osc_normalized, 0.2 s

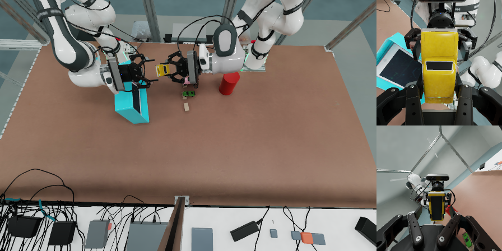R 395 -121 387, -16 99 -1, 70 10 -71, 81. L 377 -90 370, -4 -98 -21, -71 -12 70, 47. Camera 840 28 931, -32 0 -95, -2 100 1

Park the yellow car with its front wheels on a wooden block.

[0.027, -0.152, 0.011, 0.000, 0.000, 0.000, -0.81, -0.015, 0.139, -0.066, 0.078, 0.000, -0.036, 0.84]
